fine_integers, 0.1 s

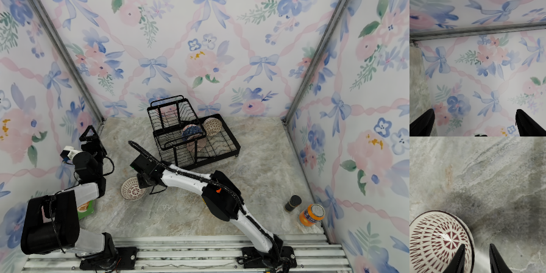R 301 207 70, 35 43 -83, 45 -86 -26, 29. L 413 412 248, 95 30 9, -6 -12 99, 93. Camera -125 -42 895, 64 -2 -77, -1 -100 2
30100,20742,7033,-26439,-5493,-6273,2852,41308,41175,24752,10679,13241,15550,9300

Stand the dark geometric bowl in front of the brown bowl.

29501,21154,5562,-26511,-5638,-6122,2762,41312,41183,24728,10695,13264,15535,9300
